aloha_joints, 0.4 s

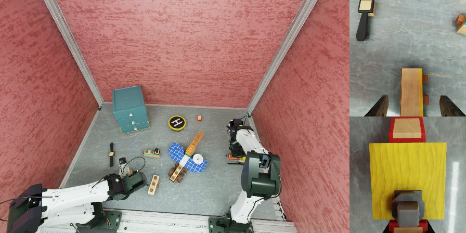R joints -5 105 76 -58 18 84, 340 -387 78, 2 -33 -94, -100 -3 -1, 31. L joints -59 66 31 -44 -39 -73, 187 201 71, 61 20 -77, 31 -95 0, 61. Camera -78 -48 896, 63 3 -77, 6 -100 1
[-1.023, 1.147, 0.534, -0.760, -0.680, -1.269, 0.65, -0.083, 1.838, 1.328, -1.009, 0.311, 1.460, 0.33]

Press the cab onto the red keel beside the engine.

[-1.023, 1.147, 0.534, -0.760, -0.680, -1.269, 0.66, -0.083, 1.843, 1.318, -0.998, 0.308, 1.456, 0.00]
